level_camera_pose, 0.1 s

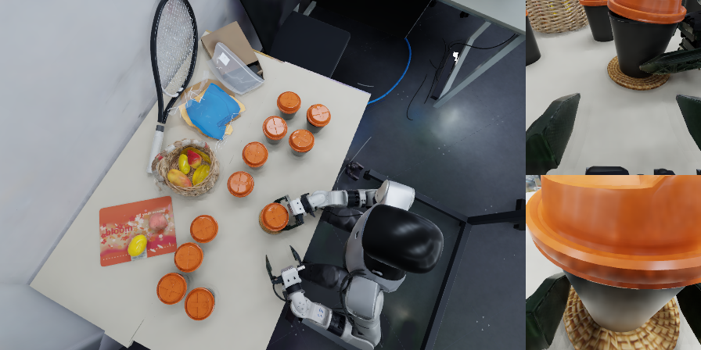R 46 920 93, -91 20 -37, -38 0 93, 81. L 58 901 -23, -35 26 90, 93 4 35, 82. Camera 955, 0 96 27, 100 0 0
R511730273409520463462500593081 L515725244465526590593504535082

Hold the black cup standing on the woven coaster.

R518729275410520462461500592082 L516725248466523591594503535082
